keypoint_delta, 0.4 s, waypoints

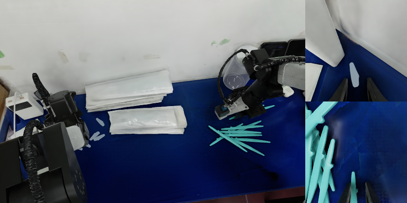R 284 655 303, -16 99 -5, -37 -1 93, 23. L -330 657 313, -62 57 54, 66 0 75, 31. Camera 670, 0 88 47, 100 0 0

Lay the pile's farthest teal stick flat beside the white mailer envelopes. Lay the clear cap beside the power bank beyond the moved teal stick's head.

R500503496498499498503501490 L497500501501504496506504503
